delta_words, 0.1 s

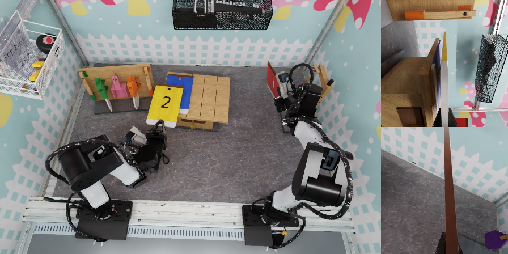R 351 731 574, -13 40 91, 90 -33 28, 4. L -114 772 446, 14 1 99, 1 -100 1, 4. Camera 922, 0 87 48, 100 0 0

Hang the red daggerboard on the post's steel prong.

R right 11 near 17 tipnear 2 cw 8 tipleft 9 close 4 L right 0 close 4
